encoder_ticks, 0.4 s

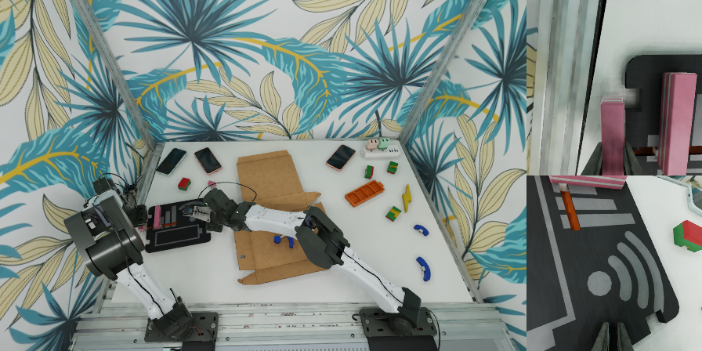R joints 59 154 127 -13 1 -31, 352 286 26, 38 66 -65, 91 -16 38, 6. L joints 35 106 67 -36 9 24, 327 508 39, 28 3 -96, 18 -98 2, 16. Camera -128 65 859, 62 0 -78, -2 -100 -2
2723,3795,3490,1898,2055,1691,6,2452,3255,2816,1637,2150,2321,16

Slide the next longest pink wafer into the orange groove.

2723,3797,3483,1886,2054,1692,6,2444,3248,2805,1643,2147,2311,1
